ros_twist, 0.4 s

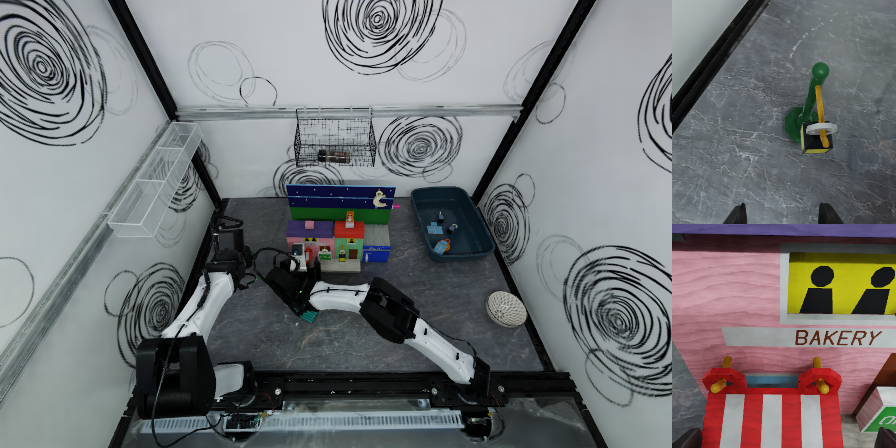R 390 166 71, 94 -6 -33, -5 -100 3, 87. L 348 370 156, 64 32 -70, 45 -89 0, 36. Camera -128 55 890, 64 0 -77, -1 -100 0

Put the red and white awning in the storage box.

right_twist: {linear: {x: 0.036, y: 0.000, z: -0.014}, angular: {x: -0.01, y: -0.01, z: -0.01}}
right_gripper: {position: 0.088}
left_twist: {linear: {x: 0.000, y: 0.000, z: 0.000}, angular: {x: 0.00, y: 0.00, z: 0.00}}
left_gripper: {position: 0.037}
